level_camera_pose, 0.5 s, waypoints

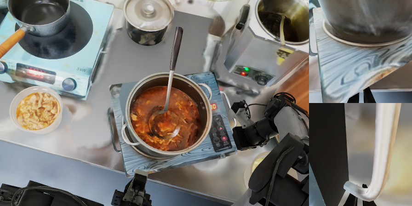R 371 844 230, -25 96 -6, 94 26 21, 9. L 62 831 118, 24 41 88, 96 1 -26, 8. Camera 872, 12 91 39, 99 -13 0
R593711308475596494594526521009 L516708279524541588596501474008

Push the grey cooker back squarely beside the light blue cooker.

R592711307475597494594526521010 L514708279524541588596501473009
